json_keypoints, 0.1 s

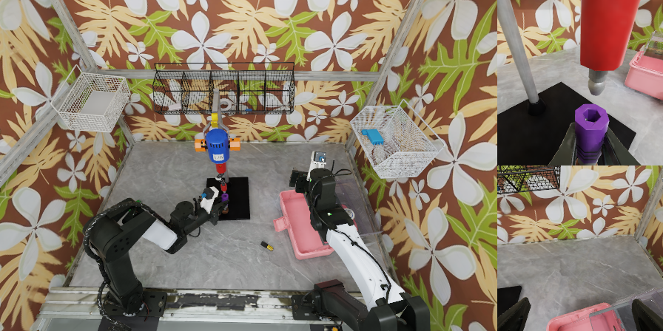R 367 -265 249, 94 -5 -34, -7 -100 -5, 94. L 337 35 98, 70 -69 -16, -70 -71 3, 25. Camera -127 -66 871, 64 1 -77, 2 -100 0
{"right": {"points": [254.6, -259.5, 289.3, 371.4, -208.3, 251.9, 363.4, -322.2, 245.7]}, "left": {"points": [253.0, 118.2, 117.1, 321.6, 18.9, 98.4, 353.0, 51.0, 97.0]}}

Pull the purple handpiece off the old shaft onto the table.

{"right": {"points": [254.6, -259.5, 289.4, 371.5, -208.3, 252.1, 363.5, -322.2, 245.9]}, "left": {"points": [253.3, 118.4, 113.1, 328.2, 23.5, 105.9, 350.3, 46.4, 105.4]}}
